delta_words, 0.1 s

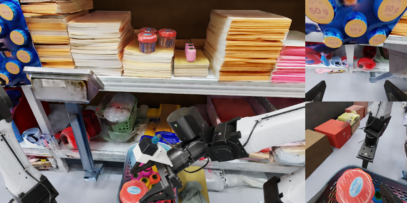R -38 408 268, -84 44 -31, -35 0 94, 81. L -556 265 550, 8 56 83, 100 -6 -6, 94. Camera 305, -1 53 85, 100 2 0

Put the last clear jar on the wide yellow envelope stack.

R left 9 down 13 away 1 cw 1 tipleft 1 open 1 L right 0 open 1
